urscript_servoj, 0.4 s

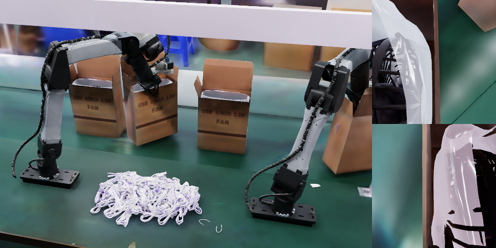R joints -31 116 123 -87 9 32, 344 -636 226, 7 -22 -97, -90 -44 3, 3. L joints -46 106 106 -67 0 -1, 303 92 225, 27 -27 -92, -70 -71 1, 2. Camera -869 -282 869, 83 18 -54, 21 -98 0
servoj([-0.5425, 2.0320, 2.1512, -1.5108, 0.1518, 0.5611]) # right
rq_move(248) # right
servoj([-0.7968, 1.8527, 1.8478, -1.1716, -0.0009, -0.0186]) # left
rq_move(248) # left

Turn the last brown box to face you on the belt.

servoj([-0.5433, 2.0123, 2.1577, -1.4956, 0.1595, 0.5598]) # right
rq_move(253) # right
servoj([-0.7988, 1.8351, 1.8477, -1.1655, -0.0099, -0.0075]) # left
rq_move(255) # left
